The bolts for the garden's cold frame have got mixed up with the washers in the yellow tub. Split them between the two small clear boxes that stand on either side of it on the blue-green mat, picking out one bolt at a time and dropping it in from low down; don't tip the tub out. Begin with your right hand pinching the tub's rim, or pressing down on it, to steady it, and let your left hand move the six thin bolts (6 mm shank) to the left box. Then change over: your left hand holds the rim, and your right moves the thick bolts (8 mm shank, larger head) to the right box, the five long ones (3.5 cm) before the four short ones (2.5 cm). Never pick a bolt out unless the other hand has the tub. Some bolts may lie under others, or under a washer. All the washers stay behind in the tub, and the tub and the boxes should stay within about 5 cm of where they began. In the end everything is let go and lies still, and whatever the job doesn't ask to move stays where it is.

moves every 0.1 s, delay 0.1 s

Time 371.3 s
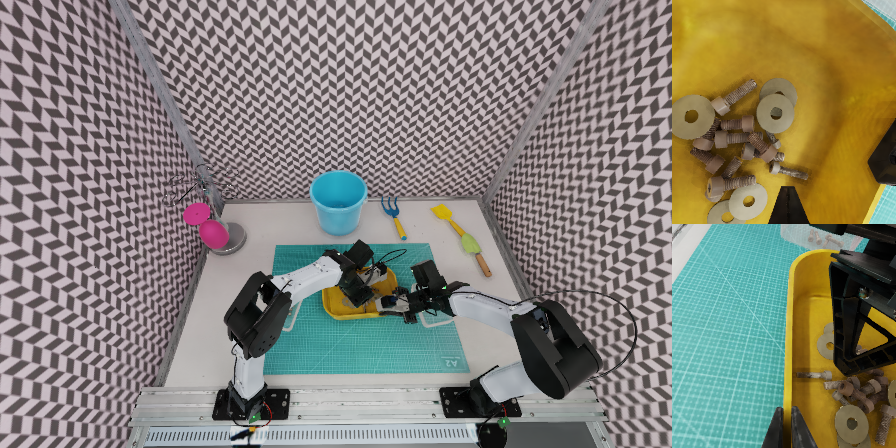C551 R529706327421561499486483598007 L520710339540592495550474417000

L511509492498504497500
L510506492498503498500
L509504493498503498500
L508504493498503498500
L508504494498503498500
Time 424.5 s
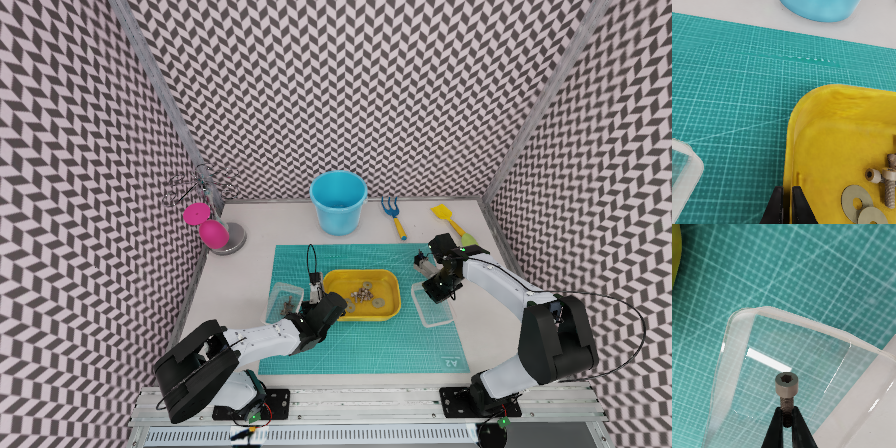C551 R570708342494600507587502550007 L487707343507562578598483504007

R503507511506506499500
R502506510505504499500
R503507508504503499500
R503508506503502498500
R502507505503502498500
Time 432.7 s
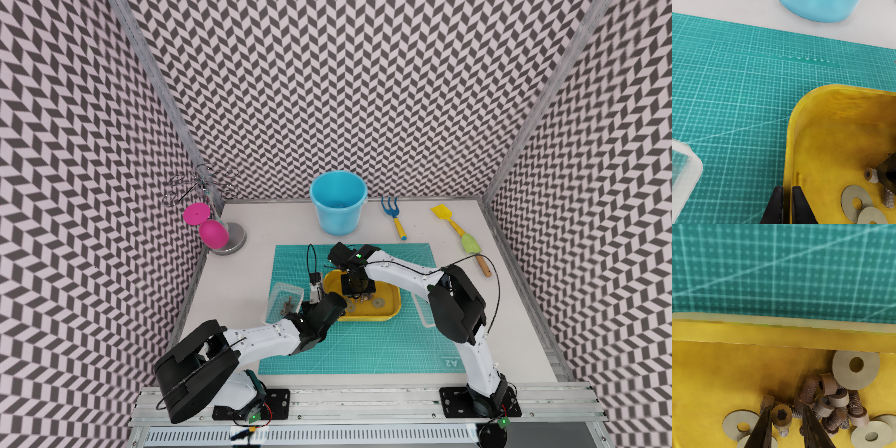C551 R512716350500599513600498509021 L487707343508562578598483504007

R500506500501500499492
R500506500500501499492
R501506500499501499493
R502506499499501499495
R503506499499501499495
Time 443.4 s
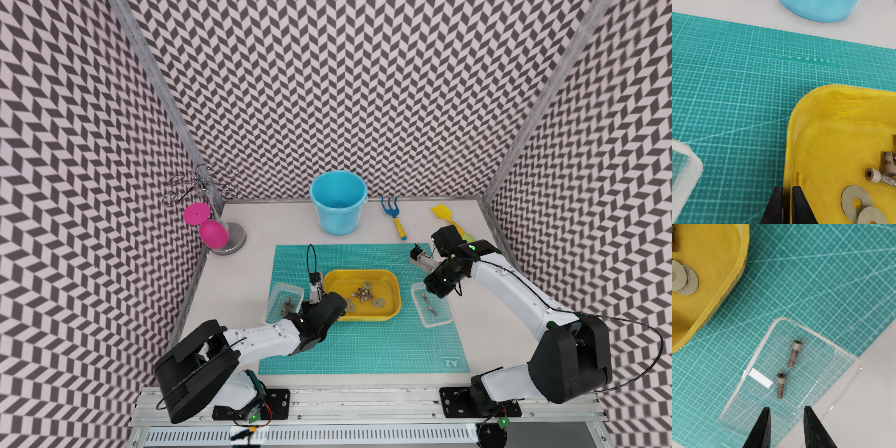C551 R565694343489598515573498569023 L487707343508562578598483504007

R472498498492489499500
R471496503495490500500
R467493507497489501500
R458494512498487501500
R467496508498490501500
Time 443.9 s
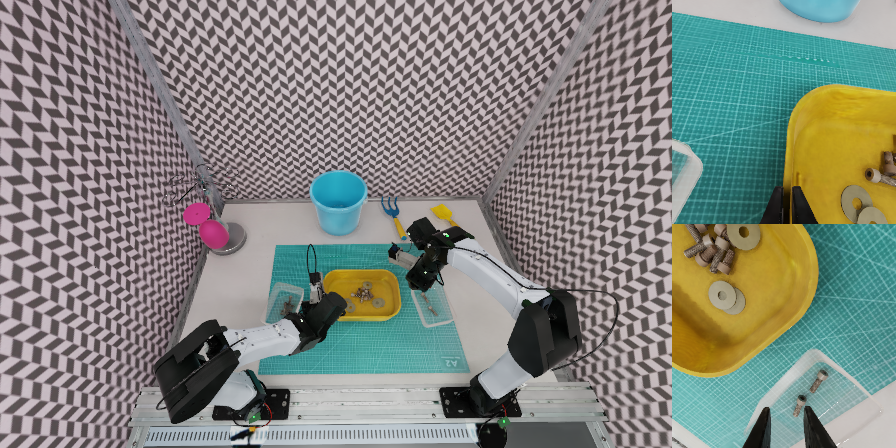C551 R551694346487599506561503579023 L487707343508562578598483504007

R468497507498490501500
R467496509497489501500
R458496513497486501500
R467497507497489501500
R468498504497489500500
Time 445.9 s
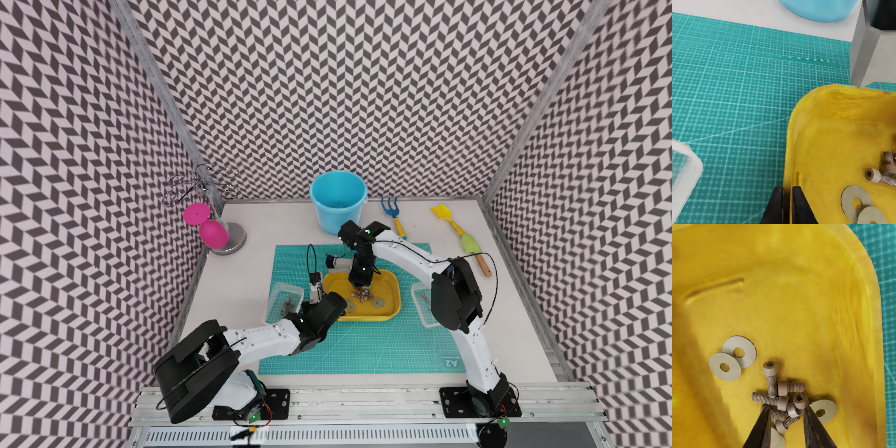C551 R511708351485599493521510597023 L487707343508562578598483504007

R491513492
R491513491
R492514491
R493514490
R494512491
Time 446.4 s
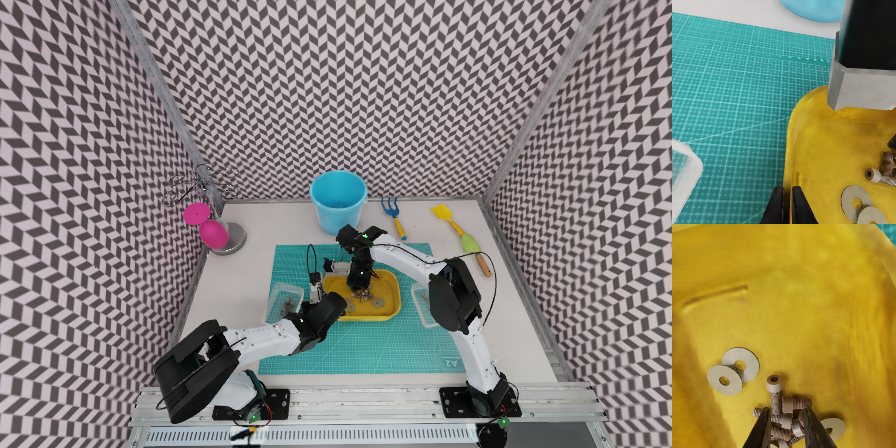C551 R509712350484599493519510598023 L487707343508562578598483504007

R494509493
R495507494
R496506494
R496505494
R496505493
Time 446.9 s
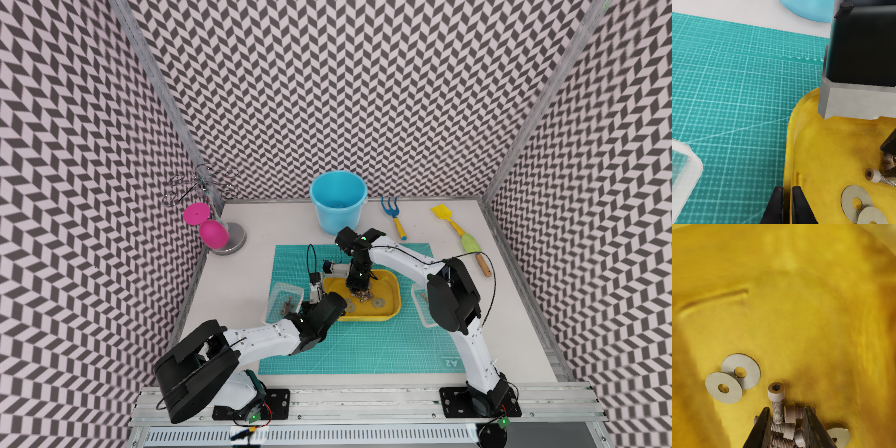C551 R509713350484598494519509598023 L487707343508562578598483504007

R497505493
R497505493
R497505493
R497505493
R497505493
R497505493
R497505493
R497505494
R498504495
R500502498
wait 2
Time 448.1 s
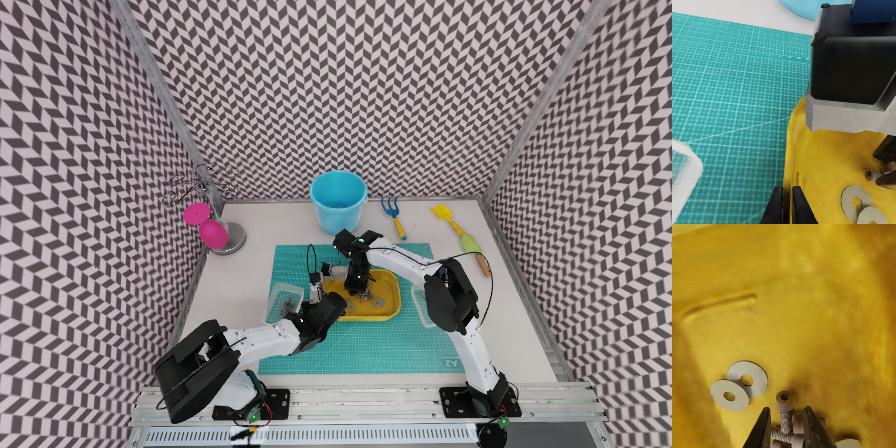C551 R508714348484598492519511598023 L487707343508562578598483504007

R502503498
R503506497
R502510496
R500510498
R498509501
R497508501
R497507501
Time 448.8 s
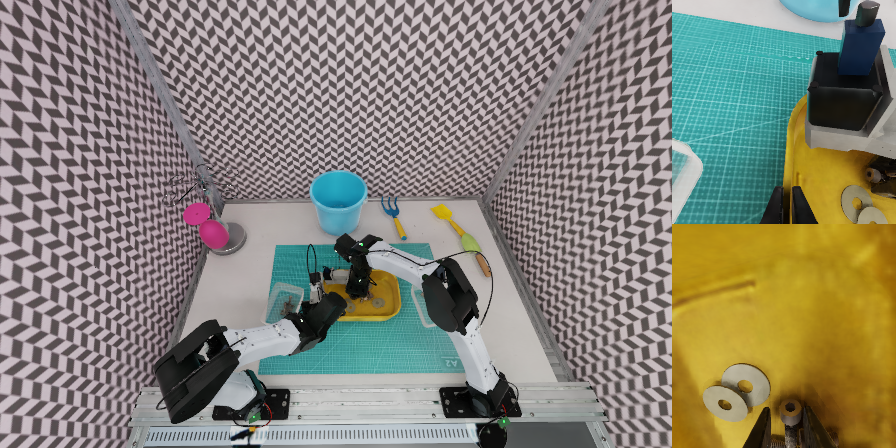C551 R509718347486599490520512597023 L487707343508562578598483504007

R497509501
R497509501
R497509501
R497509501501499501495
R497509501501499501495
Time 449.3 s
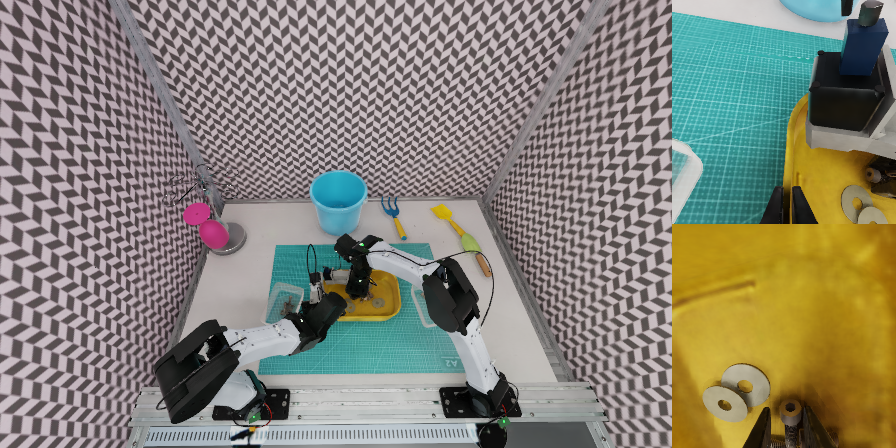C551 R509718347485599491520512597022 L487707343508562578598483504007

R497509500501499500492
R498509499501499500492
R499508499500499500493
R499508498500499500495
R499508497500499500495
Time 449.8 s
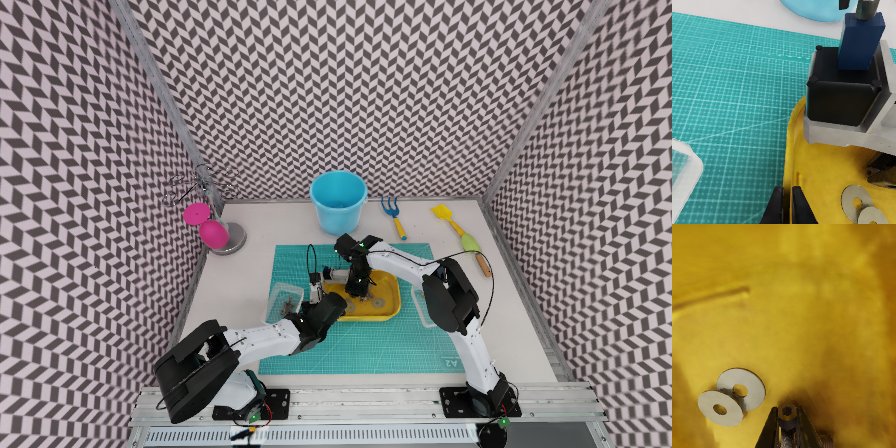C551 R508719347485599492520511597012 L487707343508562578598483504007

R499508497500499500495
R502495500500499500506
R504481503
R508461507500504499500
R511441512502509500500
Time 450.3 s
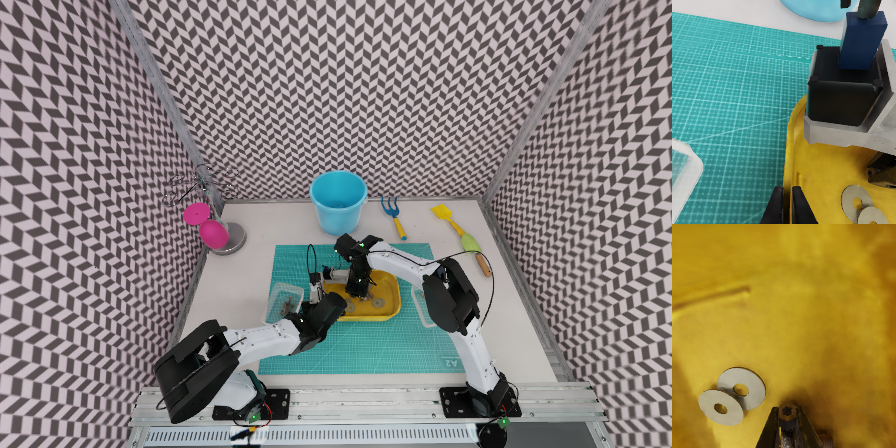C551 R509717347485599492520511597012 L487707343508562578598483504007

R523432511503513500500
R539431507503517499500
R551442500503517498500
R553455497505516498500
R554471492504514498500
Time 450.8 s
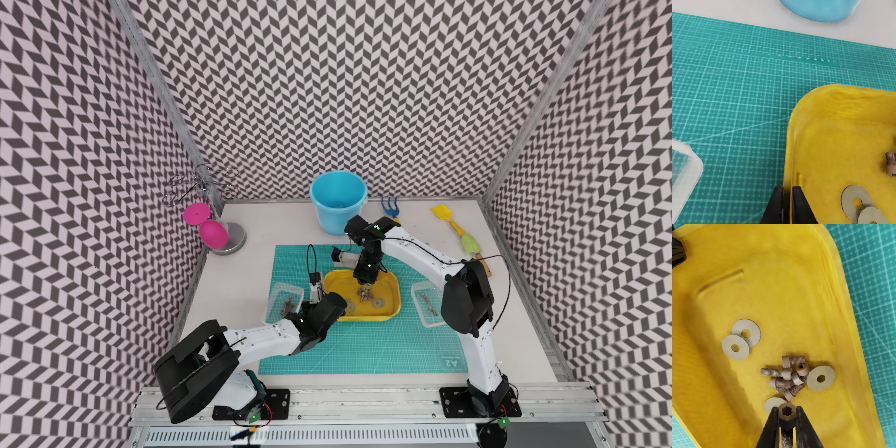C551 R517699350483599495534510593012 L487707343508562578598483504007

R552484491504513497500
R551488494505512498500
R548487497507512499500
R533485503509509500500
R532485503509509500500
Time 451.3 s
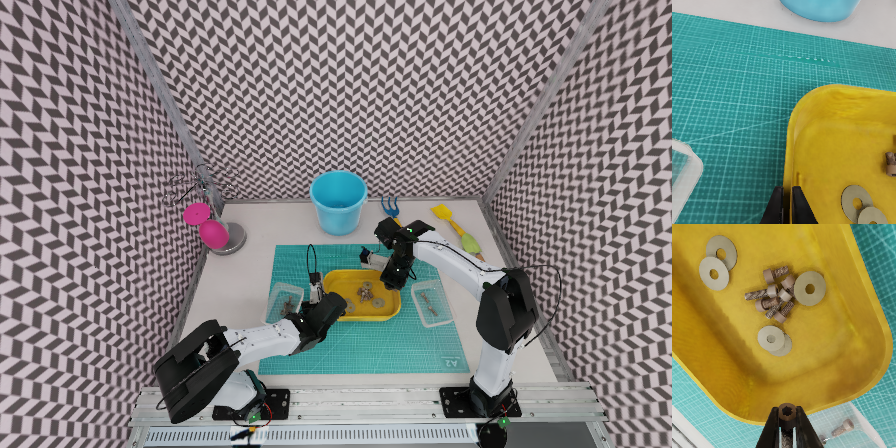C551 R537697344487599495549510587012 L487707343508562578598483504007

R535487502509509500500
R545489497508511499500
R536487501507509499500
R535487502508508499500
R536490500508508499500
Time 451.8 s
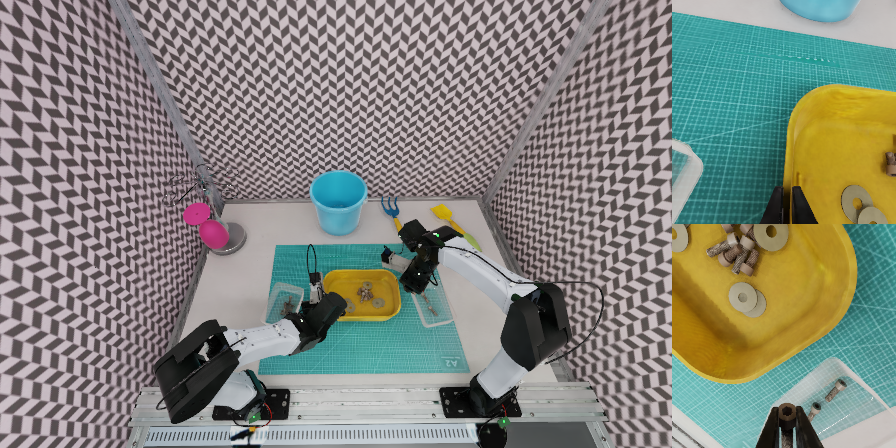C551 R550696343487599500559507580012 L487707343508562578598483504007

R545493494506510498500
R536490498507507498500
R531499501508507498500
R530511500507507497500
R534519497506508497500
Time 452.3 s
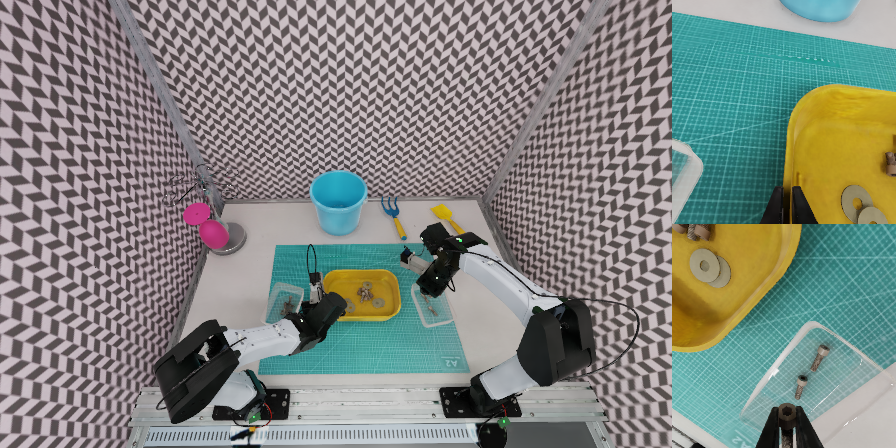C551 R562697340488599503568506573012 L487707343508562578598483504007

R527521503507509497500
R516519509509507497500
R508516512510506498500
R506513513510506498500
R505509513509505498500
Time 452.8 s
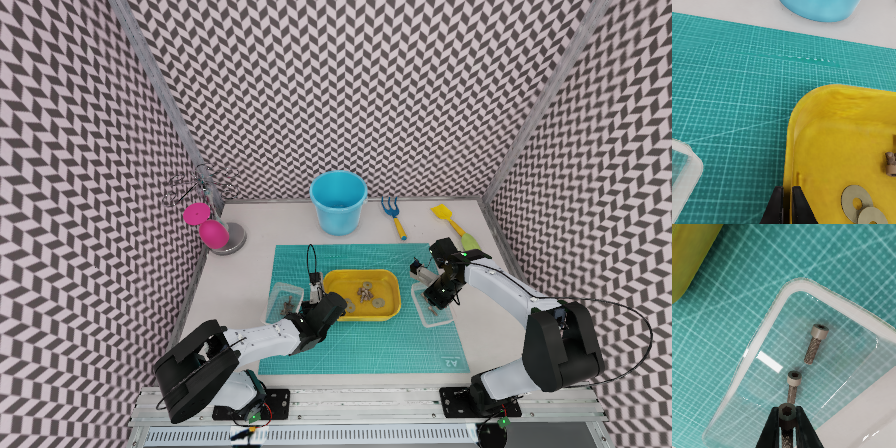C551 R569709337491599504575504566012 L487707343508562578598483504007

R505506512508504498500
R504504512507503498500
R505505509505502498500
R505506508504501498500
R505507506504501498500
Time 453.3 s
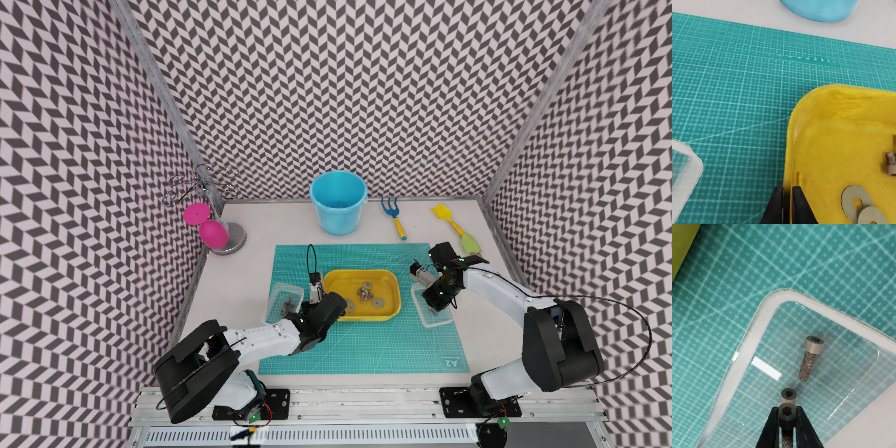C551 R569713339491599508577502564012 L487707343508562578598483504007

R505507506504501498500
R505505506504501498500
R505501507504501498500
R505499507503501498500
R505498506503501498500
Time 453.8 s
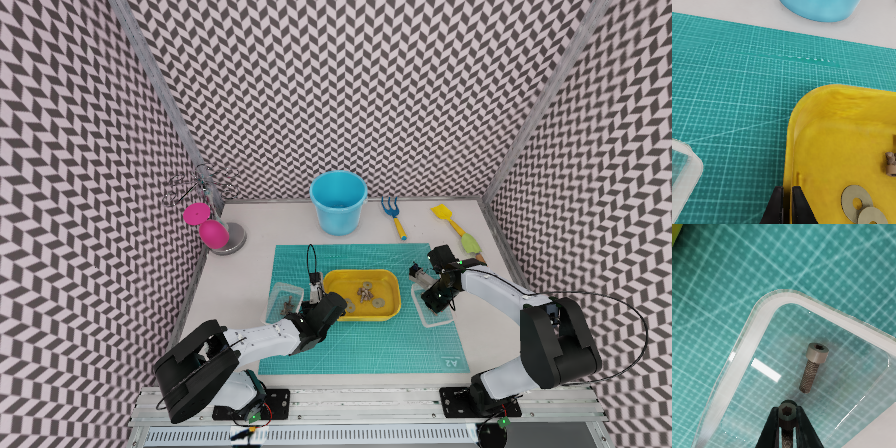C551 R569715339491599509577502564012 L487707343508562578598483504007

R505498505503501498500
R504497505503501498500
R504497505503501498500
R505497505503501498500
R505497505503501498500
R505497505503501498500
R505497505503501498500
R505497505503501498500
R505497505503501498500
R504497504503500498500
R503497504
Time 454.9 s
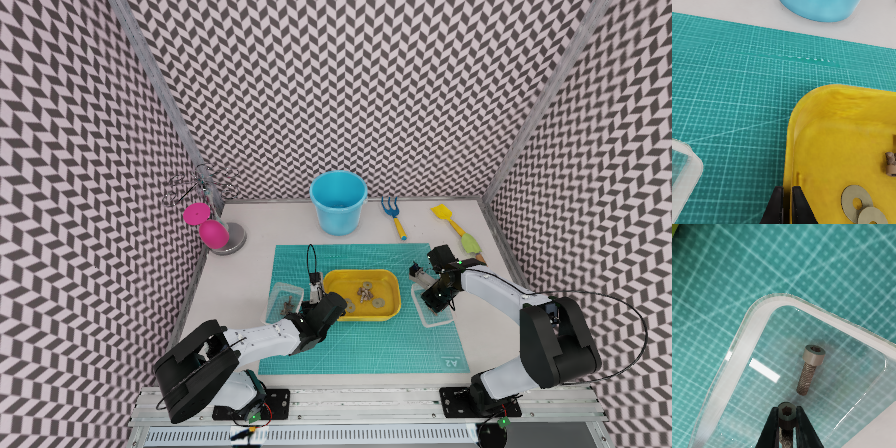C551 R570716339492599510577500563012 L487707343508562578598483504007

R502497502
R501497502
R501497502
R501497501
R501497501
R500497501
R501497501
R501497501
R501497502
R500497501
R500497501501500500515
R501497501501500500515
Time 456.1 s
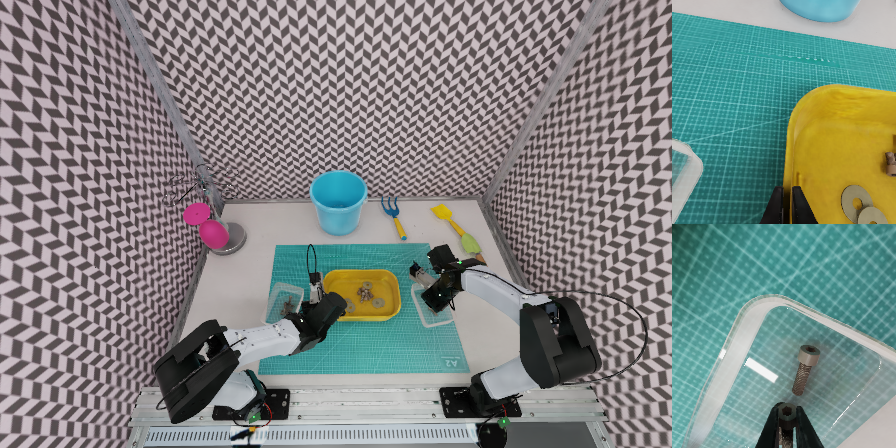C551 R570716340492599510577499563014 L487707343508562578598483504007

R501497501501500500510
R501497501
R501497502
R500497501
R501480501501502500500
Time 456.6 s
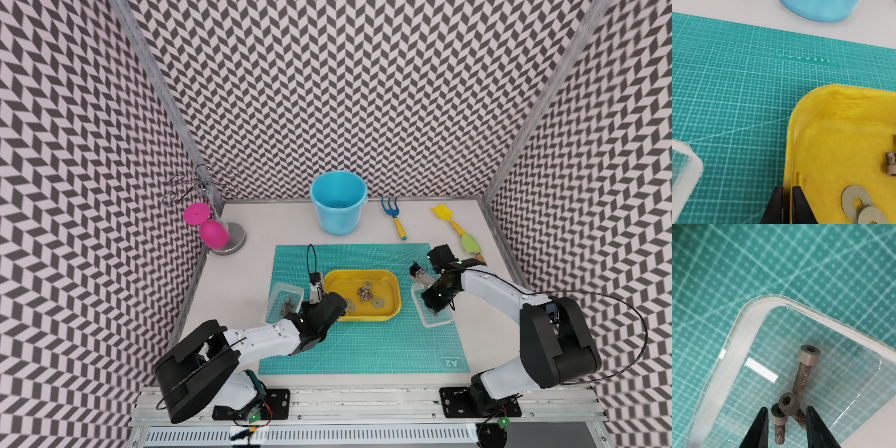C551 R570716340492599510577499563026 L487707343508562578598483504007

R500463501501504500500
R496446502502511500500
R492436503502518500500
R482447497500522499500
R472462492497523499500
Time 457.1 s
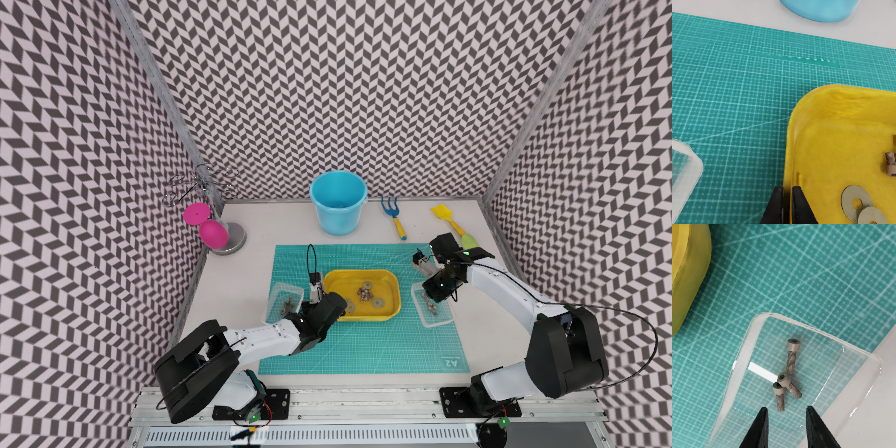C551 R568701343493599515584498555026 L487707343508562578598483504007

R475477489496520499500
R472487492496521499500
R469494497497523498500
R469497499498521498500
R466496501500521499500
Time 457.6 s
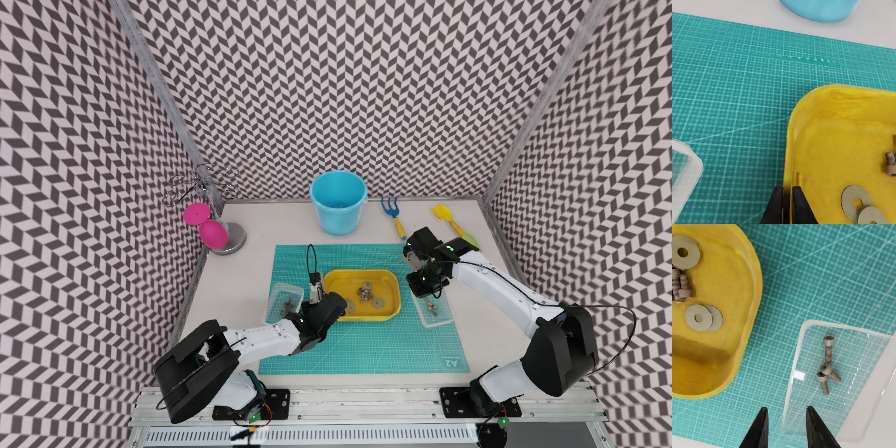C551 R554694341496599513593499536026 L487707343508562578598483504007

R466495503501523499500
R468495504501521499500
R466496503501522499500
R466496503501523498500
R469496503501521498500
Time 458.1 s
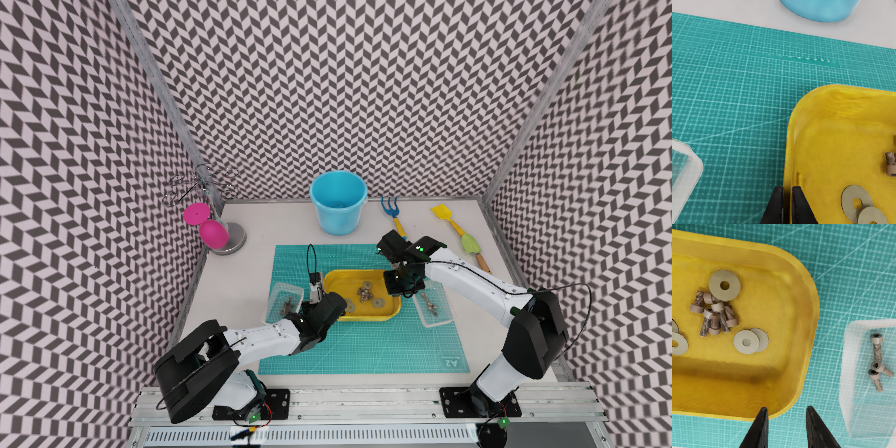C551 R540694341499599513599500515026 L487707343508562578598483504007

R466497503501521498500
R467498502501522498500
R470498502501520498500
R471508501501521498500
R474516501501522497500
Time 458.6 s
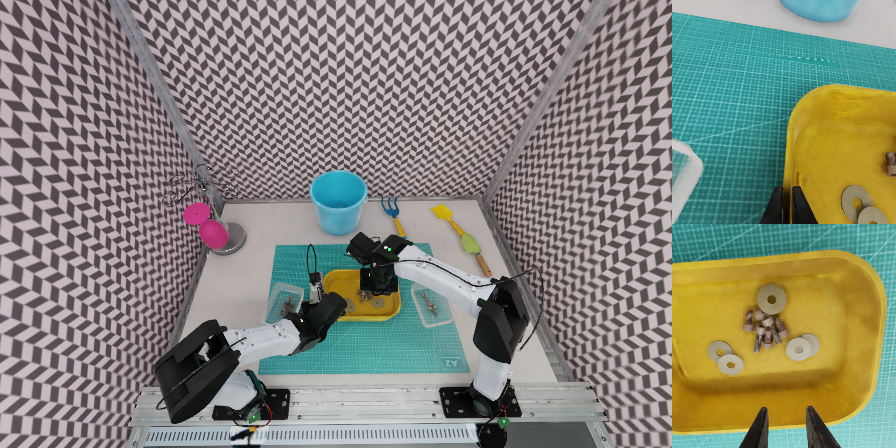C551 R524695342501599513600500493026 L487707343508562578598483504007

R479518502501520497500
R487522502501515497500
R494522503502512498500
R496521505503509499500
R498523504503507498500
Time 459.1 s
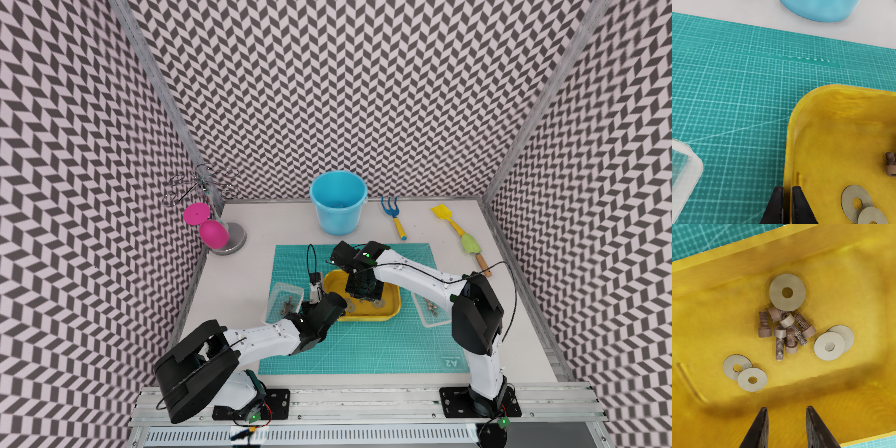C551 R517703342505599511596498474026 L487707343508562578598483504007

R499520503502504498500
R499517503502502498500
R500514502502501498500
R501513502
R502514501502500497500
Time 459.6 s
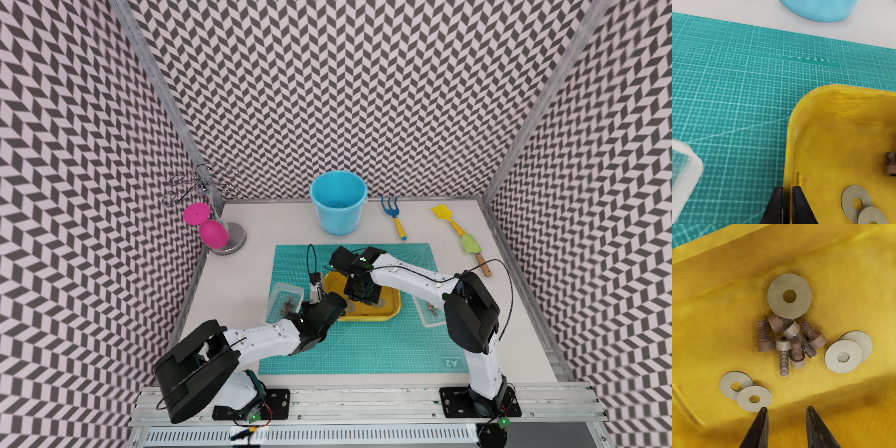C551 R516709343505599511595499469026 L487707343508562578598483504007

R502514501501500497500
R502514501501500497500
R502513501501500497500
R502510501501500497500
R502507500501500497500
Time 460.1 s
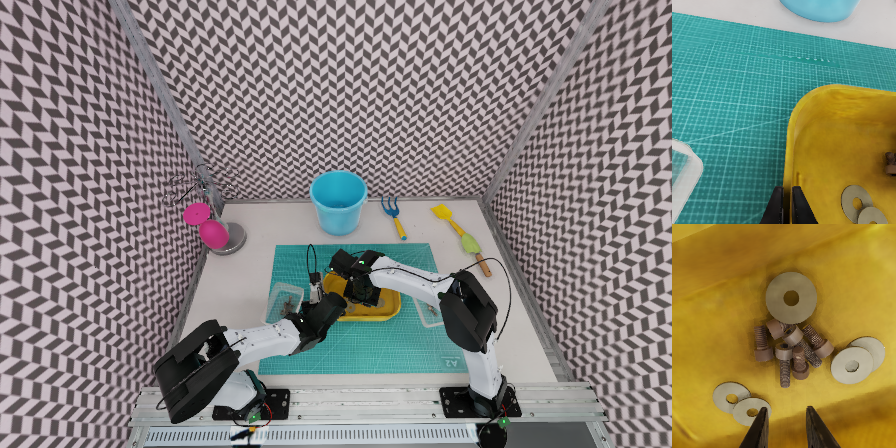C551 R516713343505599511595499469026 L487707343508562578598483504007

R503505500501499497500
R503504500501499497500
R504504500501499497500
R503504500501499497500
R504504500501499497500
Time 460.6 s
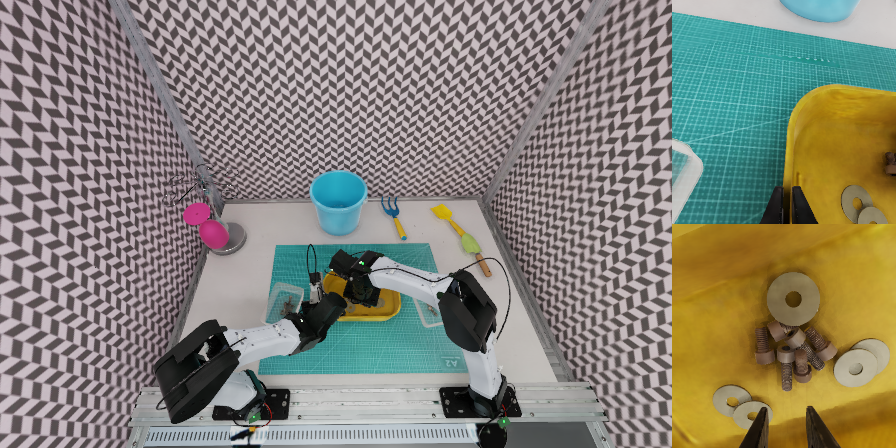C551 R516713343504599512595500468026 L487707343508562578598483504007

R503503500501499497500
R504503499501499497500
R504503500501499497500
R504503500501499497500
R503502500501499497500
R503502500501499497500
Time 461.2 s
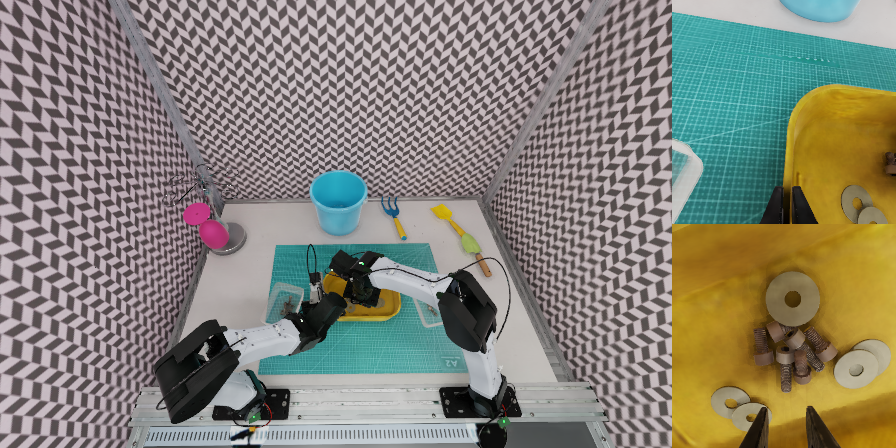C551 R516714343504599512595500468026 L487707343508562578598483504007

R503502500501499497500
R503502500501499497500
R503502500501499497500
R503502500501499497500
R503502499
R502502499
R502502499
R502502499
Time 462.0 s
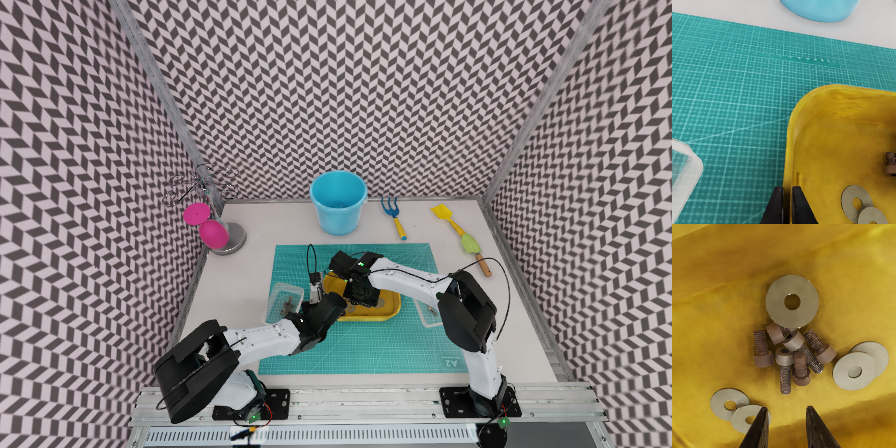C551 R516714343506599513595499469026 L487707343508562578598483504007

R502504499
R501505498
R501507498
R501508497
R500511499
R500514500
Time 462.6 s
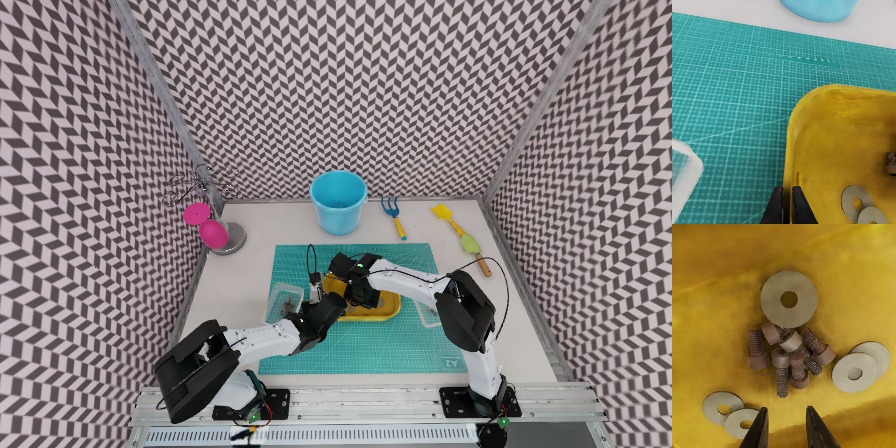C551 R517715342507599512595497469026 L487707343508562578598483504007

R499515501
R499515501
R498511502
R498509502
R498509502
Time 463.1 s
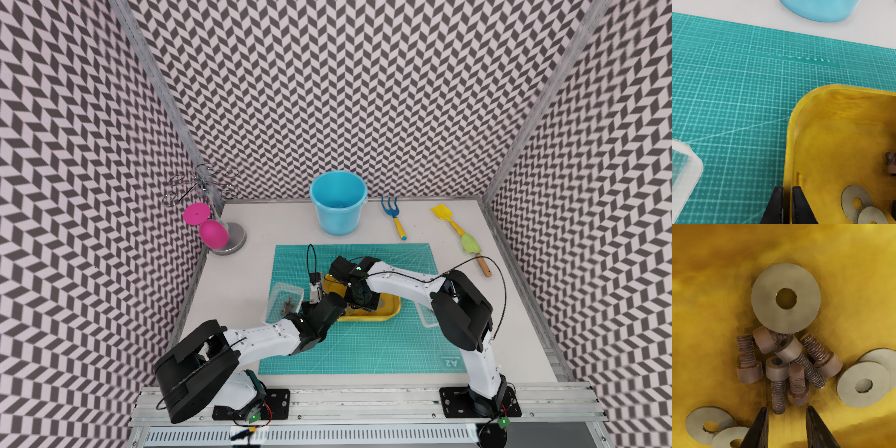C551 R517719342508599512595496469026 L487707343508562578598483504007

R498510502
R498510502501500501495
R498510502501500501495
R499510501500501501492
R500510501500501500492
R501510501500501500492
R502509500499501499493
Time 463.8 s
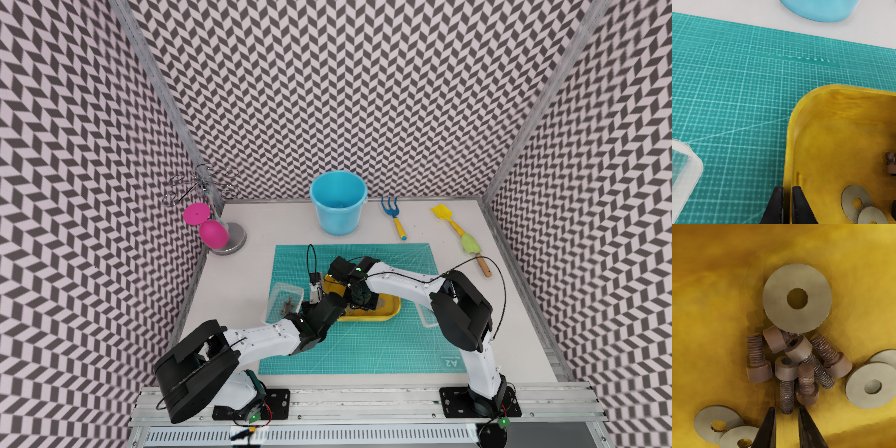C551 R516719342506599513595498470015 L487707343508562578598483504007

R503509500499501499494
R505509499499501499495
R506510498498501498495
R506510498498501498495
R506509498498501498495
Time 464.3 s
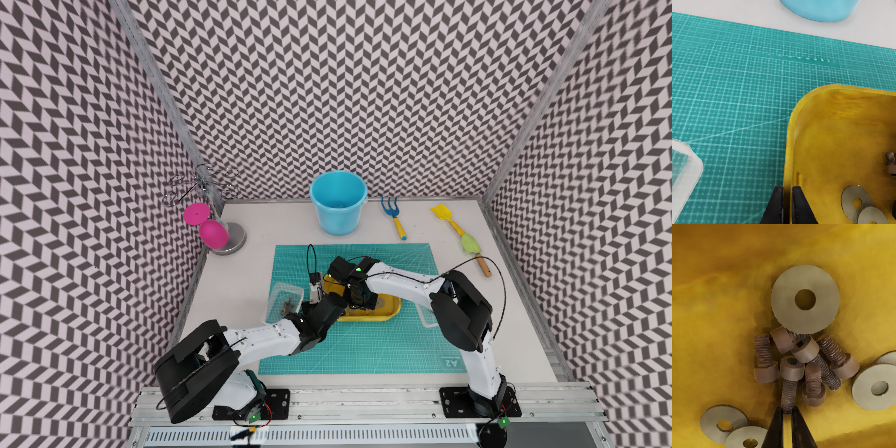C551 R515719343505599514595499470007 L487707343508562578598483504007

R506494498498501498506
R505479498
R505457499499498499500
R503435501500496500500
R518428501500493501500
